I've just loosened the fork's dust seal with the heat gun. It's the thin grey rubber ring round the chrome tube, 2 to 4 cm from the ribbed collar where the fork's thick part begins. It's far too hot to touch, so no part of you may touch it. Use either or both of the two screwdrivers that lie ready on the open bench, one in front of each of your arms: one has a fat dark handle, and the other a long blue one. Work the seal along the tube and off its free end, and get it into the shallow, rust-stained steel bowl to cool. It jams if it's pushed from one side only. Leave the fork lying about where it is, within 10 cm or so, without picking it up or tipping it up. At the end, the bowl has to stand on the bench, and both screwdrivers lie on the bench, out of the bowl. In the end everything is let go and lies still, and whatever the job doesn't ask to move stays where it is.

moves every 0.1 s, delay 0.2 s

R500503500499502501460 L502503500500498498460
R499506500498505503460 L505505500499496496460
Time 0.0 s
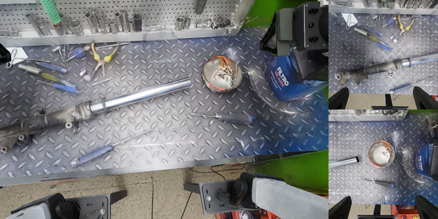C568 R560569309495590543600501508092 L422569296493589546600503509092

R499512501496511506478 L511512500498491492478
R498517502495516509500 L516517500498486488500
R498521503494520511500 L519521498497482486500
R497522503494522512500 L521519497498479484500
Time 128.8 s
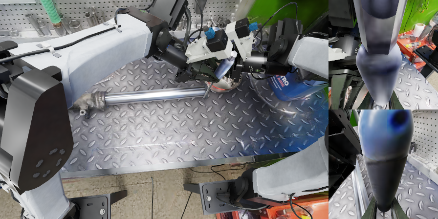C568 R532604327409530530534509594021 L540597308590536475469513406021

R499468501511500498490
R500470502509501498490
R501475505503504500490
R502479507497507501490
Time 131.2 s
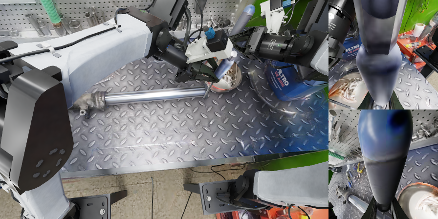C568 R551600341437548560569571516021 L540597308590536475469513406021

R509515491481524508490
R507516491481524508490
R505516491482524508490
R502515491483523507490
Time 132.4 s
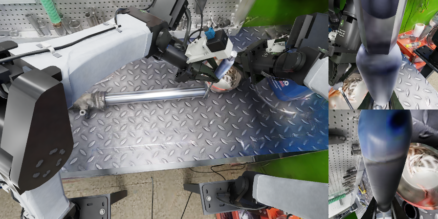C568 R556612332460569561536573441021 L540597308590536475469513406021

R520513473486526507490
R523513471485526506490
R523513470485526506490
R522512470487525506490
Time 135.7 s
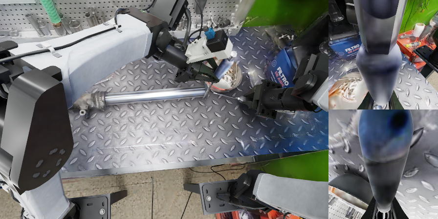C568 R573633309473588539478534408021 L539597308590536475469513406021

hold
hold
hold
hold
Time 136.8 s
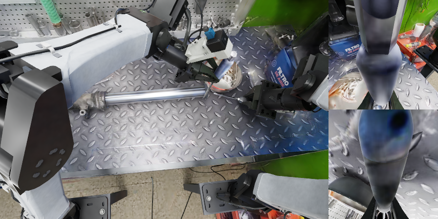C568 R573635309473589537478532408021 L539597308590536475469513406021

R497498509
R497497509501497500490
R496497509501497500490
R496496509501497500490
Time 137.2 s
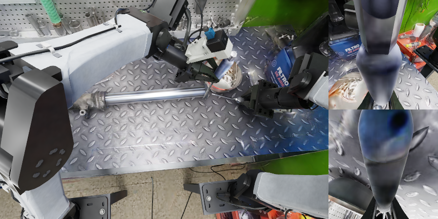C568 R571636310471589535479530407021 L539597308590536475469513406021

R495496508501497499490
R496496506501497499490
R496496505
R498497505
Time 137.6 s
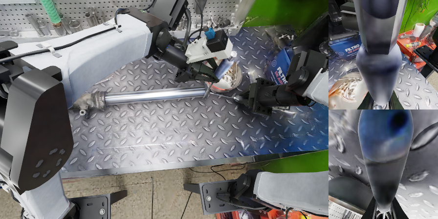C568 R570636312471589535482530407021 L539597308590536475469513406021

R499497504
R500496504
R500496504
R500496504
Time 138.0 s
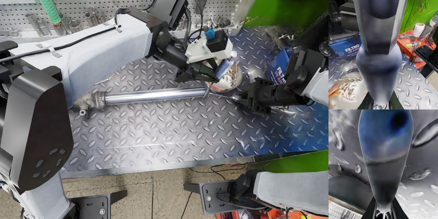C568 R570636312470589534482530406021 L539597308590536475469513406021

R500497503
R499499501
hold
hold
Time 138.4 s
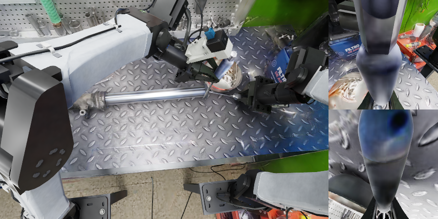C568 R570635313471589535483531407021 L539597308590536475469513406021

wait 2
R500500500
R499500500
R499500501
R498500502500499501490
R498500502
R497500502500498500490
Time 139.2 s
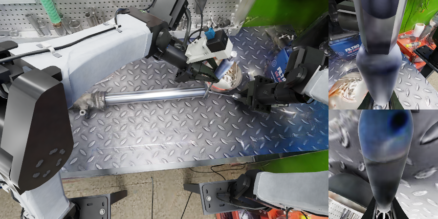C568 R569635313471589535483531406021 L539597308590536475469513406021

R496500502
R496500502
R497500501500499500490
R497500501
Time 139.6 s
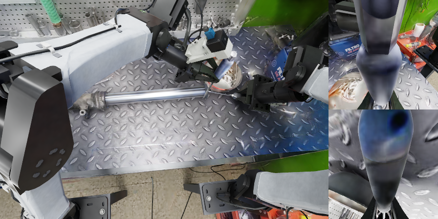C568 R568635314470589535485531406021 L539597308590536475469513406021

R498500501500499500490
hold
hold
hold
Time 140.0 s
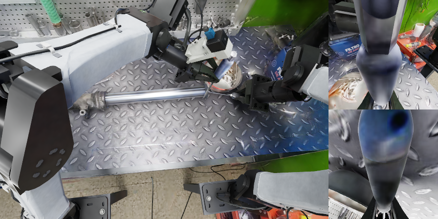C568 R567635314470589534486531406021 L539597308590536475469513406021

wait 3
L501500501
L502500501
L503499502501501499490
L505499502
L506499502
L508499502
L508498502501502499490
L508497502
L507496503
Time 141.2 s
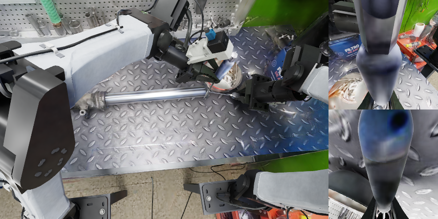C568 R567635314470589534486531406021 L540597308590536475468514406021

L505494502
L504494502
L504494502
L504494502
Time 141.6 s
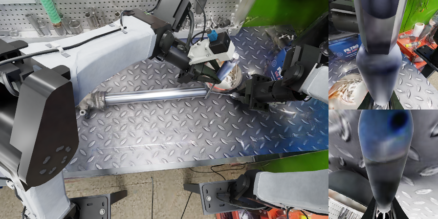C568 R567635314470589534486531406021 L541598308590536474468513406021

L503495502
L502497501
hold
hold
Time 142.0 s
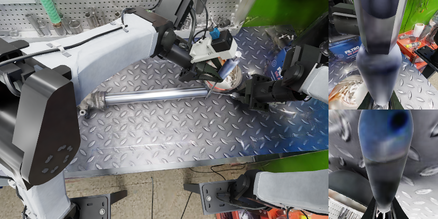C568 R567635314470589534486531406021 L542597309590536474467514407021

hold
L500500501
hold
L500500502
L500500504
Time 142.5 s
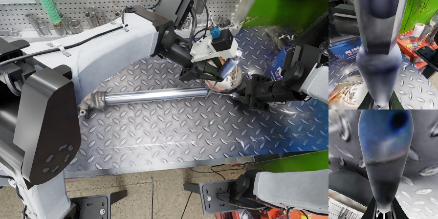C568 R567635314470589534486531406021 L542596309590536474467515407021

L500500505501499499490
L500500506
L501501505
L502501504
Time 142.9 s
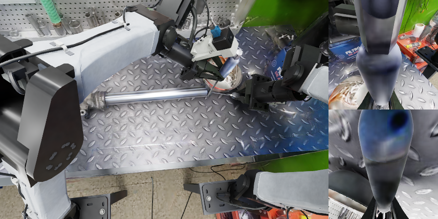C568 R567635314470589534486531406021 L543596310590536474467515407021

L503500504501500500490
L504499503
L504499501502501499490
L505499500
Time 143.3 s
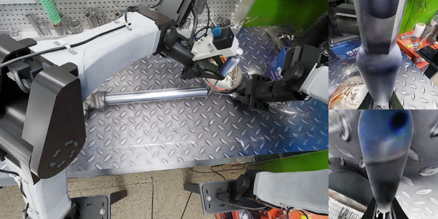C568 R568635314470589534486531406021 L543597311590535474467515407021

L505499500
L505499499
L504499500
L502499501
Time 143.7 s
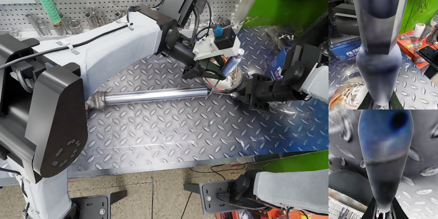C568 R568635314470589534486531406021 L544597310590535473466516407021

L501500502
L501500502
L501500502
L501500502
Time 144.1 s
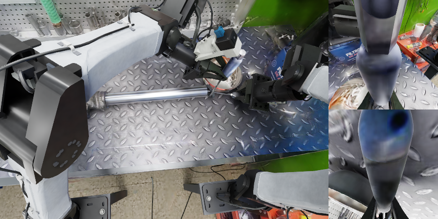C568 R568635314470589534486531406021 L545597310590535473466516407021

hold
hold
hold
hold
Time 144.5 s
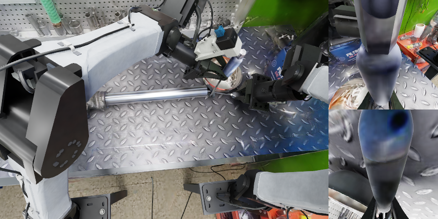C568 R568635314470589534486531406021 L545596310590535473466516407021

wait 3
L500500500
L500500498500501500490
L498501495
L497501492499501501490
L493501489
L490501486498500502490
L485501485497499502490
R500502499 L482495486497498502490
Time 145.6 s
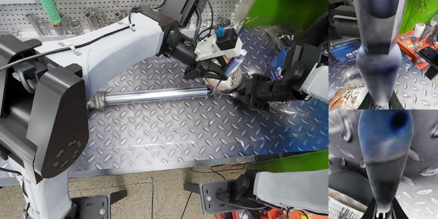C568 R568635314470589534486532406021 L545597310590535473466516407021

R502502498501501501490 L480487488498497501490
R502503497501501502490 L478483491499497500490
R502502495502502503490 L476485494499496500490
R502501494502503503490 L475489496498495500490
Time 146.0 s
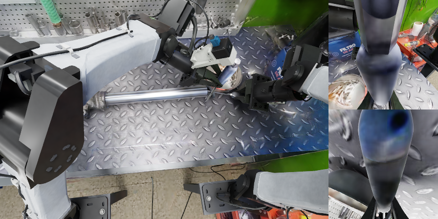C568 R567635314469588535485532406021 L542600307589537473467513407021

R501498492503504503490 L475491494497495501490
R502494492504505503490 L476491494497496501490
R501491490504507503490 L478489494497496500490
R501488491504509503490 L480490493497496500490
